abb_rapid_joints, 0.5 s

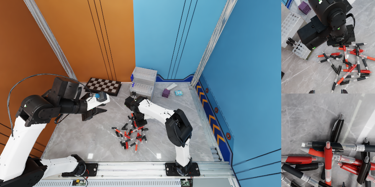R joints 45 110 90 -70 2 115, 258 -54 100, 1 -4 -100, -94 -34 0, 28. L joints -33 69 107 -80 18 40, 189 114 404, 39 -63 -68, -92 -26 -29, 28. Camera -126 -55 878, 65 0 -76, 0 -100 0
T_ROB_R: MoveAbsJ [45.2,109.8,90.3,-70.3,2.1,115.1], vmax, fine, tool0;
T_ROB_R: g_MoveTo 27.9;
T_ROB_L: MoveAbsJ [-33.5,68.9,107.3,-80.4,18.2,39.6], vmax, fine, tool0;
T_ROB_L: g_MoveTo 27.7;

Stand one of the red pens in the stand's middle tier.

T_ROB_R: MoveAbsJ [45.1,111.5,82.8,-60.8,1.8,114.9], vmax, fine, tool0;
T_ROB_R: g_MoveTo 27.8;
T_ROB_L: g_MoveTo 28.2;
